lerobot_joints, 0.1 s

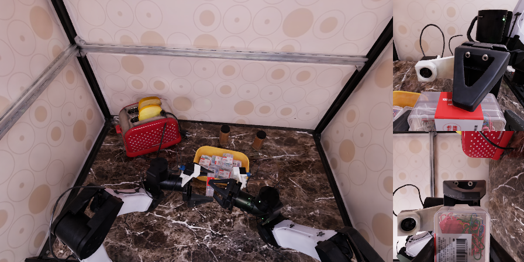R joints 32 89 27 61 -37 90, 280 -14 195, 37 93 0, -1 0 -100, 48. L joints -27 101 41 55 64 3, 284 -4 190, 0 -100 -2, -100 0 2, 94. Camera -44 24 859, 65 4 -76, 8 -100 2
{"right_j1.pos": 31.6, "right_j2.pos": 88.7, "right_j3.pos": 27.0, "right_j4.pos": 61.3, "right_j5.pos": -37.5, "right_j6.pos": 89.9, "right_grip.pos": 51, "left_j1.pos": -27.4, "left_j2.pos": 100.6, "left_j3.pos": 41.0, "left_j4.pos": 55.3, "left_j5.pos": 63.6, "left_j6.pos": 3.0, "left_grip.pos": 100}

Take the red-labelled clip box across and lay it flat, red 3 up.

{"right_j1.pos": 31.6, "right_j2.pos": 88.7, "right_j3.pos": 27.0, "right_j4.pos": 61.3, "right_j5.pos": -37.5, "right_j6.pos": 89.9, "right_grip.pos": 5, "left_j1.pos": -27.3, "left_j2.pos": 100.7, "left_j3.pos": 40.9, "left_j4.pos": 56.3, "left_j5.pos": 63.4, "left_j6.pos": 2.4, "left_grip.pos": 100}
